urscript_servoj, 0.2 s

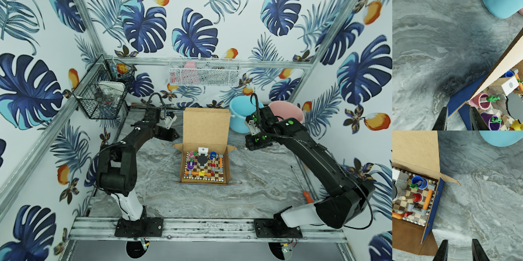R joints 25 82 85 -69 5 8, 302 -184 243, 39 9 -92, 26 -97 1, 28. L joints 1 100 73 -30 32 8, 415 175 152, 39 -57 -73, -46 -80 38, 25. Camera -135 84 854, 64 -2 -76, 0 -100 3
servoj([0.4305, 1.4386, 1.4795, -1.1963, 0.0957, 0.1374]) # right
rq_move(179) # right
servoj([0.0121, 1.7392, 1.2667, -0.5293, 0.5623, 0.1435]) # left
rq_move(186) # left

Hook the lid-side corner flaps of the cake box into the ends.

servoj([0.4156, 1.5459, 1.4916, -1.1952, 0.0641, 0.1902]) # right
rq_move(177) # right
servoj([-0.0200, 1.7425, 1.3211, -0.6909, 0.3962, 0.1049]) # left
rq_move(183) # left
